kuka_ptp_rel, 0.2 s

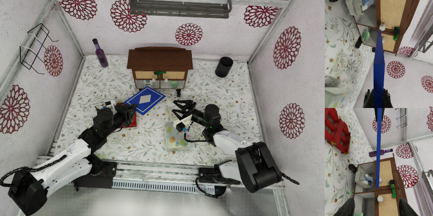R joints 22 77 22 45 -41 -79, 279 -71 182, 45 89 -11, 29 -3 96, 56. L joints -33 48 22 11 2 -99, 262 121 195, 78 -56 -26, 30 -3 95, 7. Camera -122 -21 935, 46 1 -89, 5 -100 1

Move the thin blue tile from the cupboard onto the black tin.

R: PTP_REL {A1 0.47, A2 0.86, A3 0.71, A4 0.36, A5 0.65, A6 0.12}
L: GRIP(0.0)
